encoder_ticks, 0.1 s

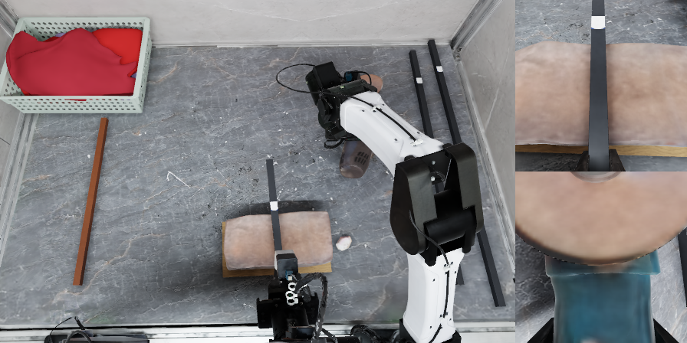R joints 18 129 99 -52 36 23, 466 -261 49, 27 -53 -80, -23 -85 48, 65. L joints -89 118 84 -62 -52 -97, 136 -60 94, 79 6 -61, 7 -100 -1, 14. Camera 71 -14 781, 37 -1 -93, -2 -100 0
2249,3516,3170,1456,2456,2314,65,1036,3392,2998,1338,1453,948,14

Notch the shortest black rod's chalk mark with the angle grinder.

2252,3486,3202,1424,2483,2314,24,1036,3392,2998,1338,1453,948,0
